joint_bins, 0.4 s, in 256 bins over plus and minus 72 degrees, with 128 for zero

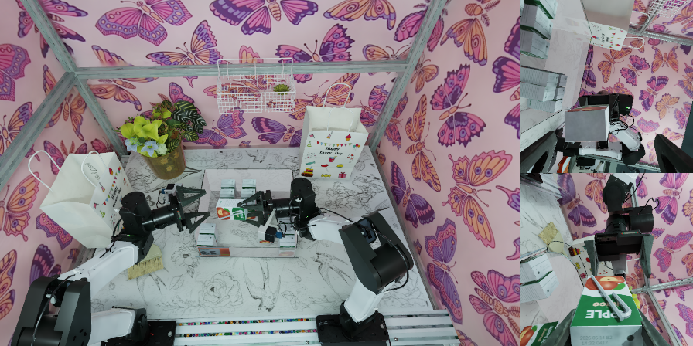R joints 26 98 44 49 -68 -79, 280 3 220, -6 100 -3, 27 4 96, 49. L joints -8 73 30 35 59 -91, 301 116 237, 39 -92 -8, 17 -1 99, 92. Camera -133 -40 919, 62 -1 -78, -3 -100 -1

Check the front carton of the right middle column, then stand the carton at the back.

128 128 128 127 128 127 105 128 128 128 128 128 128 255
